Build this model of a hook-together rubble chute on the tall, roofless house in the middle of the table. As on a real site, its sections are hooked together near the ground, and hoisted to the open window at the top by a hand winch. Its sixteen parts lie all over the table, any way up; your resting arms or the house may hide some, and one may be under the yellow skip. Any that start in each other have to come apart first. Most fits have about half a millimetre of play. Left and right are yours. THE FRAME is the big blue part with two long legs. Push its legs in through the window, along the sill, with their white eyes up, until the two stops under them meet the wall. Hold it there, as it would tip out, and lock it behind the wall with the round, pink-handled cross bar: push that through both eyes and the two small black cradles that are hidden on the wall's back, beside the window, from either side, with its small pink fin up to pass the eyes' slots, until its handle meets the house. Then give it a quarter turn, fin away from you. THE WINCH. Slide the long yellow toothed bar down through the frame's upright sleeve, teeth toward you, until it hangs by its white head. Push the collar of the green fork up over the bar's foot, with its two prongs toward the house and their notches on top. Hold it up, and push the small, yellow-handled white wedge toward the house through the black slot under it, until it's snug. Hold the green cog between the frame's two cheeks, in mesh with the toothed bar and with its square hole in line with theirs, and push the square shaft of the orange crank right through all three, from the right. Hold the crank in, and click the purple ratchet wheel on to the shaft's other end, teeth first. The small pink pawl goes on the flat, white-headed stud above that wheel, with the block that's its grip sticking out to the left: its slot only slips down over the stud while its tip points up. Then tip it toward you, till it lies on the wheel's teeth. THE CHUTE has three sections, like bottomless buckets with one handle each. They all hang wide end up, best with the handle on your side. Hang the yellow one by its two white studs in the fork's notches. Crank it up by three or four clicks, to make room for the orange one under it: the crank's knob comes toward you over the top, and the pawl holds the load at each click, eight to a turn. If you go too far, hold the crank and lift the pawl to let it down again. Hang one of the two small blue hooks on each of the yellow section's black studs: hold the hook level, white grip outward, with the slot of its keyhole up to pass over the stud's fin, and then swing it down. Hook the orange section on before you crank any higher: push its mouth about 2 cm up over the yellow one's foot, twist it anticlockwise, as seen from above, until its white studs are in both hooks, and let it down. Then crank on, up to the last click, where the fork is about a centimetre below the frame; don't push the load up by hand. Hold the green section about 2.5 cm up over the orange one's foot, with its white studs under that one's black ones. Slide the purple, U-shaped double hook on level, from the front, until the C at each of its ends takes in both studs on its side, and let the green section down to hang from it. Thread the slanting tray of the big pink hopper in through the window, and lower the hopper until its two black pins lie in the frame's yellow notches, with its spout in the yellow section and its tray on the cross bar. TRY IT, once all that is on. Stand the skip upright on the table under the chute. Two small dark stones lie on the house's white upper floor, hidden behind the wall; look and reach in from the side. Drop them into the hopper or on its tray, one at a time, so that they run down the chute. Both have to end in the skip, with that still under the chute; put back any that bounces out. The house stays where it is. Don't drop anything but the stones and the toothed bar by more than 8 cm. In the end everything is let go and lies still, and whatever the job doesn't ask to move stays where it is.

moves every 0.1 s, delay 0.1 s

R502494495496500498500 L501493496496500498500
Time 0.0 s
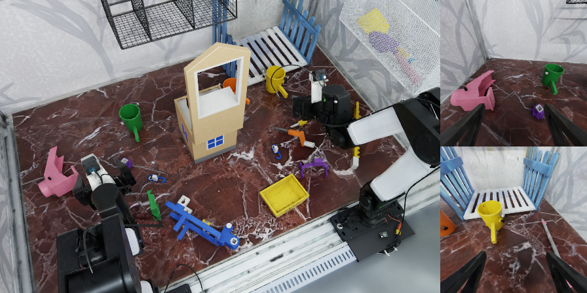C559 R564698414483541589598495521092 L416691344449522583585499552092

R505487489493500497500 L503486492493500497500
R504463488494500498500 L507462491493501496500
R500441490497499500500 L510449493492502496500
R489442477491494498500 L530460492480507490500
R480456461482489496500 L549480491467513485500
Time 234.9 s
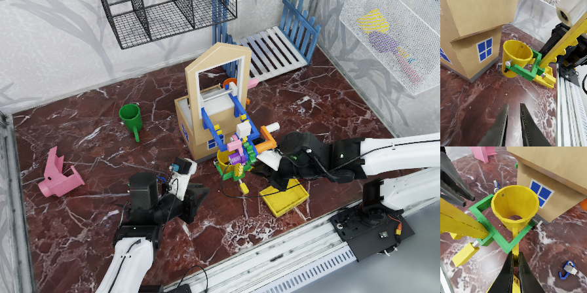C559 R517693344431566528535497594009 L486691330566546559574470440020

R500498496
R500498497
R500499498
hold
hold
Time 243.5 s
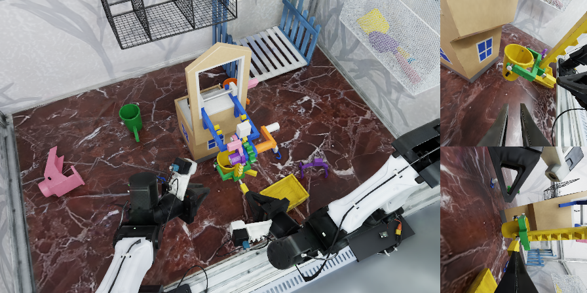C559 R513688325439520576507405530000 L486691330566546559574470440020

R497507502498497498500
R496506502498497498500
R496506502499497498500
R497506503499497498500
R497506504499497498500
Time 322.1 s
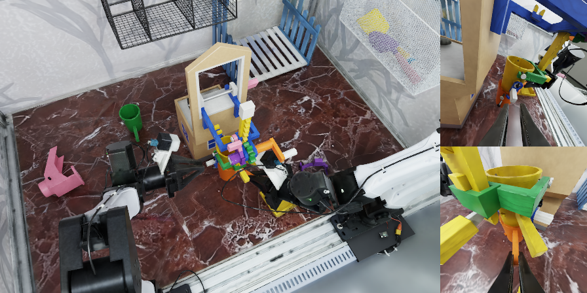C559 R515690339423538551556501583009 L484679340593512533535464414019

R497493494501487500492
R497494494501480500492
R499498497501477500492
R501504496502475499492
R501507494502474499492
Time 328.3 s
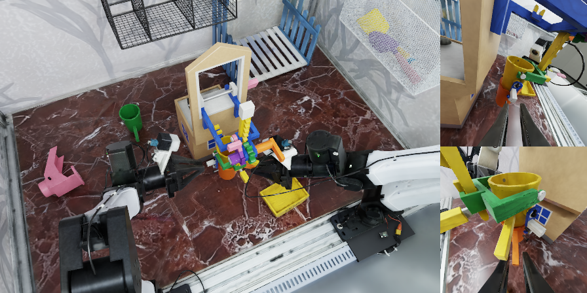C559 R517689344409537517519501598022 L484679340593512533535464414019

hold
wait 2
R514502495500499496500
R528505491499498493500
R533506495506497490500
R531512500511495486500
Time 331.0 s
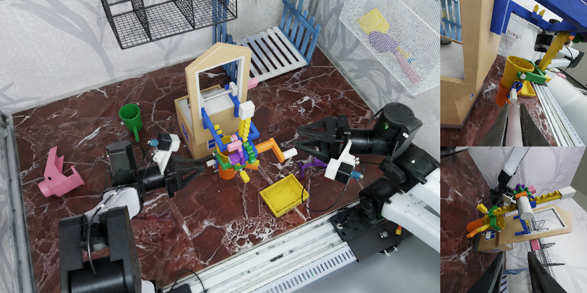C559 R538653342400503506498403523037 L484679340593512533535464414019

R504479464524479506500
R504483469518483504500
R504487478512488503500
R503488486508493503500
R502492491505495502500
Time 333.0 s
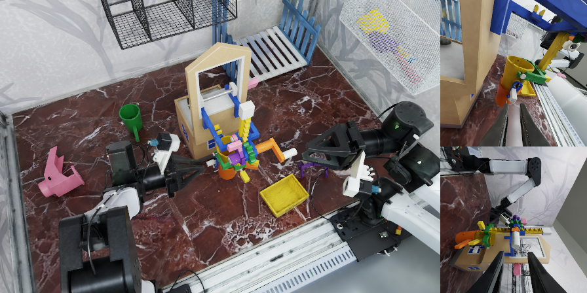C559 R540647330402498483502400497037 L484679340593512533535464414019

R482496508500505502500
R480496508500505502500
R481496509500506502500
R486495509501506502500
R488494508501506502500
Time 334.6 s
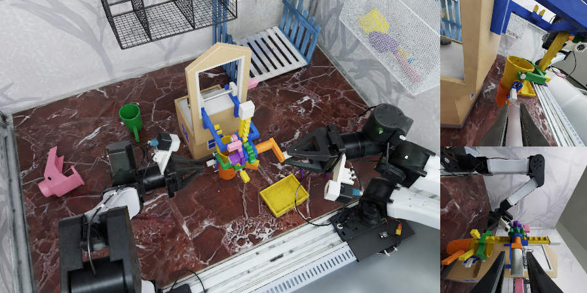C559 R530647328402499481501400499032 L484679340593512533535464414019

R499498503500501501469
R499498502500501501472
R500499501500501501485
R500499501500500501485
R500499502500501501485
hold
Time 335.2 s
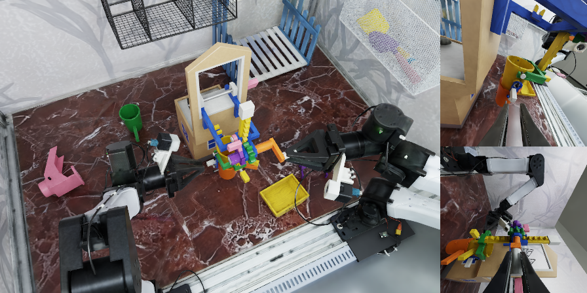C559 R530647328402499482501400499015 L484679340593512533535464414019

hold
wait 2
R499503501501501502490
R499507501502501503490
R498511503502501503490
R497515505501500501490
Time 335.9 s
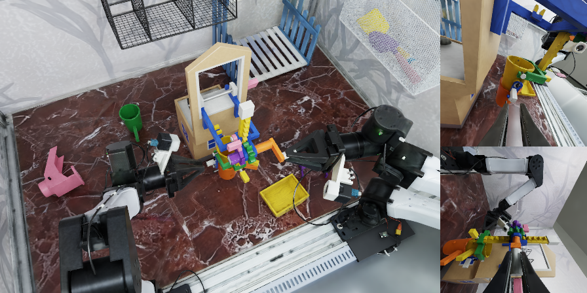C559 R530647328402496481504400497015 L484679340593512533535464414019

R494518509
R492521513498500497490
R490523518497501496490
R487525523495502494490
R485526529493505492490
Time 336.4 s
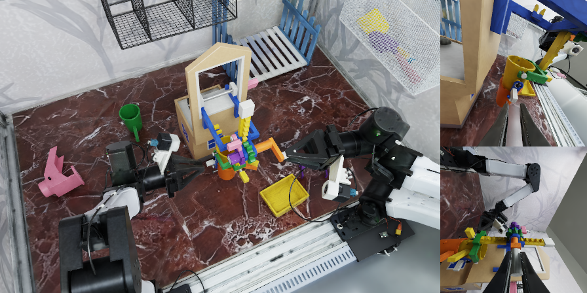C559 R530647328404491475512401490015 L484679340593512533535464414019

R483527535490508490490
R481525541488512489490
R480520546488515489490
R481508546490517492490
R487492537495513496490
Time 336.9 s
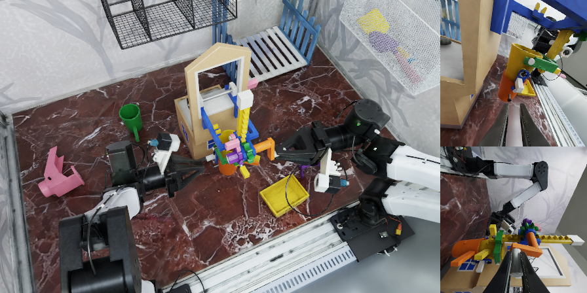C559 R526654335404497472503400497015 L484679340593512533535464414019

R491486526497510497490
R492485522497509497490
R494481519498508498490
R495478517499508498490
R496475513500508500490
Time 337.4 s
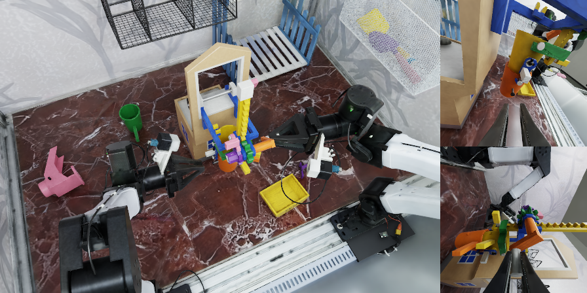C559 R523651341403500476500400501015 L484679340593512533535464414019

R498472509502507502490
R499476507503506503490
R500479506504506503490
R500481505504505503490
R500481505504505503490
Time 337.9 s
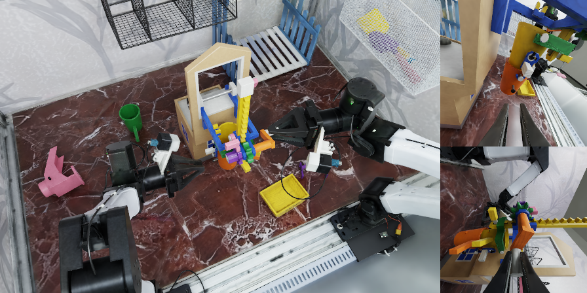C559 R522648342402501478498400503015 L484679340593512533535464414019

R500482506504505503490
R500482505505505503490
R500484505505505503490
R501490503504504502490
R501497502
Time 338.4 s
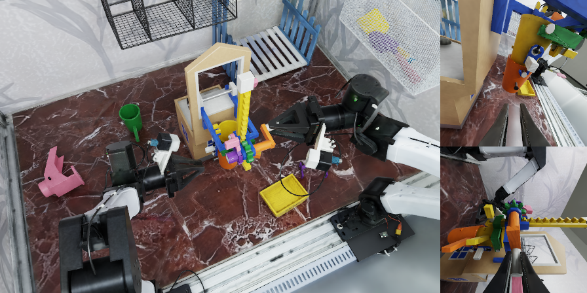C559 R522643343402499481501400500015 L484679340593512533535464414019

R500503502
R499503501
R499503501
R499503501
R499503501
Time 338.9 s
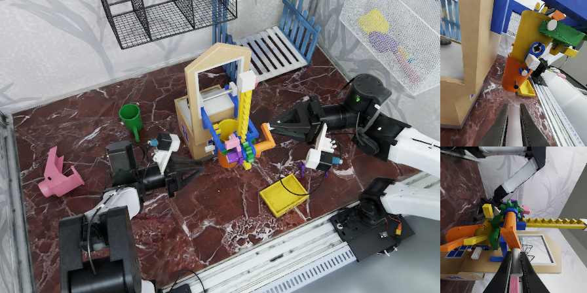C559 R522643343402499482501400498015 L484679340593512533535464414019

R500503501
R500503501
R499503501
R499502501
R499502503499502501490
R498502504499504501490
R498505504499503501490
R498508504498503500490
R499510504498503500490
R499510504498503500490
R499510504498502500490
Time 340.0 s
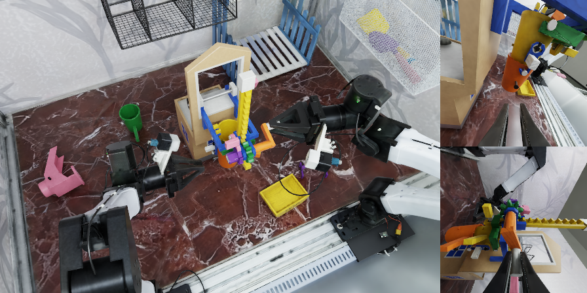C559 R522643343401498483502400498015 L484679340593512533535464414019

R499509504498502499520
R499508504497502499520
R499508502497501499516
R499509496497497499500
R500509493497495499500
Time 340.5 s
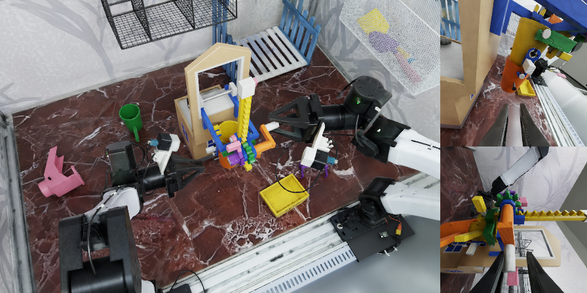C559 R522643346401497490503400497034 L484679340593512533535464414019

R500509493498495498500
R500507493498495498500
R500505494499496498500
R500505495499497498500
R501504496
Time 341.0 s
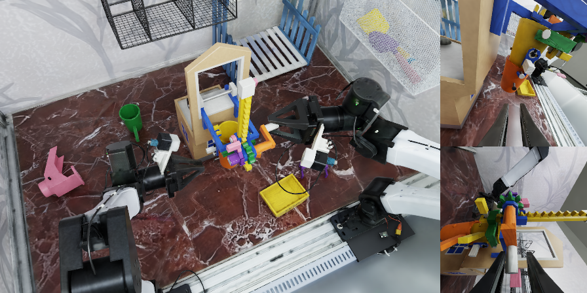C559 R522644345401498488503400498034 L484679340593512533535464414019

R500504498
R500503499
R500502499
hold
hold
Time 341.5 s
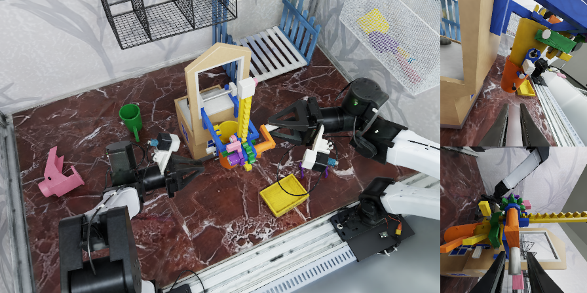C559 R522645345401499487501400500034 L484679340593512533535464414019

hold
hold
hold
hold
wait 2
R512501500498498500500 L491507511498491505513
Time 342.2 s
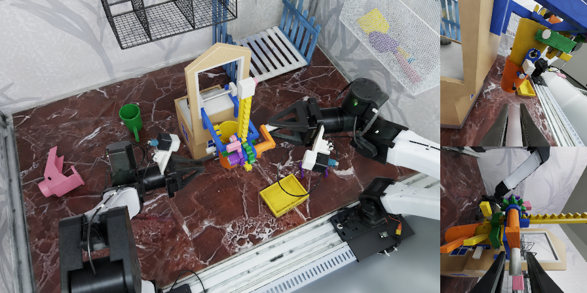C559 R522645344401499486501400499034 L484679340593512533535464414019

R525504498496496499500 L482514521497483509513
R528505504491500497500 L472520529495475513508
R523506507485503496500 L465523532495470514500
R512509509478506494500 L461523534495467515500
R506513512473508493500 L458522534496465515500
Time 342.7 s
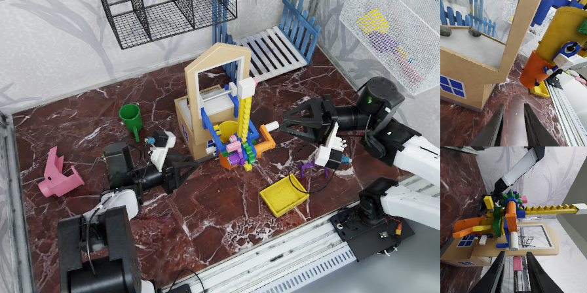C559 R529645347400499490501400504034 L478686347583524550556463426031

R503515513471510493500 L455519535497464516500
R502515515470512493500 L453517534497463516500
R503515515470515493511 L450515534498462515500
R503516515470516493511 L448515532498461515500
R504518514469518494506 L446516530498460515500
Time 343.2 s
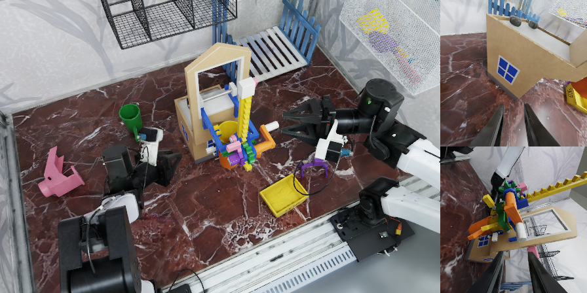C559 R531649350400505500495406534041 L464694358551541575586471458031

R504520512468519494500 L446517528498460515500
R506523512466521494500 L445515526499460515500
R508526513465523493500 L443510525500459515500
R510531513462525493500 L444504524502460515500
R511533513461527493500 L446498525503461515500
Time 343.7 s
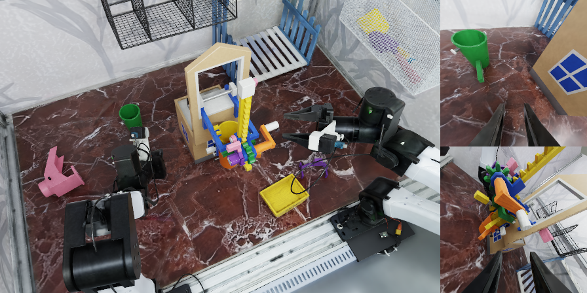C559 R532654351403515517499423564044 L448704365507554584599486501031

R513534512461529493500 L457496522504470513500
R515533511462531494500 L468496519504477510500
R517530510464532495500 L479493512504485507500
R519527510466532496500 L486491509505490505500
R520523510469533497500 L490488507505494504500
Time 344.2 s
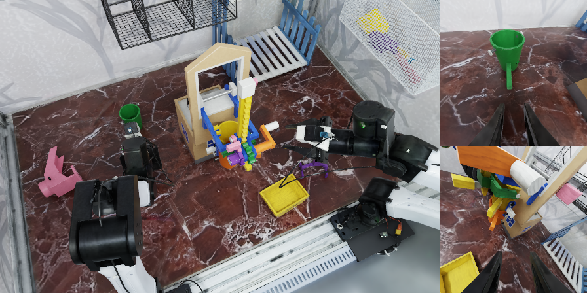C559 R535665352412534532513452587044 L438708370479555581596497527031

R520519510472533497500 L492488507505495503500
R520514508475533498500 L494489507505496502500
R521513509477533499500 L495489507505497502500
R524516508477535498500 L496490507504498502500
R526517508478537498500 L498494505503499501500
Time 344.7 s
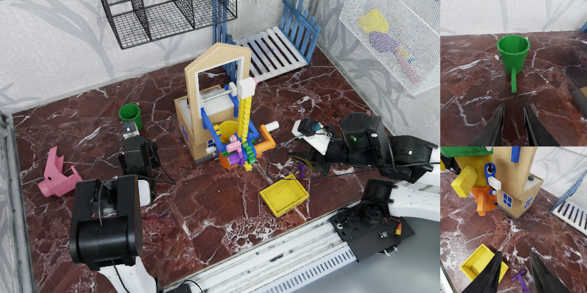C559 R542677352430556544543484589044 L436706371474553581595499531031

R527516506479539498500 L499497503
R529515506480541498500
R531514505482542498500
R532514505483543498500
R533512504486544498500
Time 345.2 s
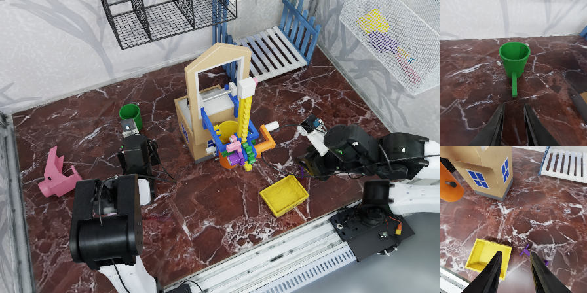C559 R550686351455574551575500567044 L435704372473551582595499532031

R533512504487545498500
R532509503490545498500
R532508503492544498500
R525504503495536498500
R519502503497527498500
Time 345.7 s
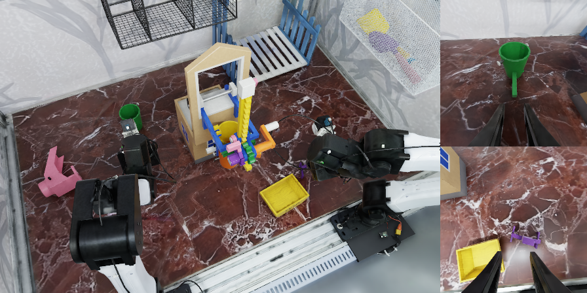C559 R561693350486585551597502524044 L435704372473551582595499532031

R511498504500517499500
R507495505502511500500
R504493505503507500500
R503492506503505500500
R503492506503504499500
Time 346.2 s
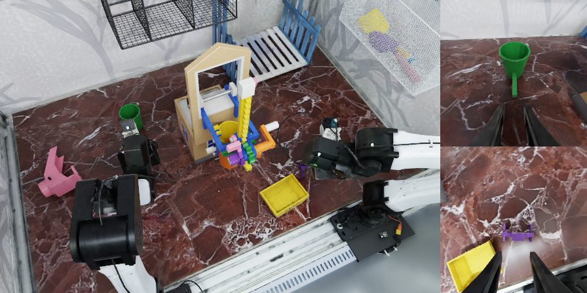C559 R564695349496587549600500508044 L435704372473551582595499532031

R502493506503503499500
R502494505503503499500
R502497503
R502499502
hold
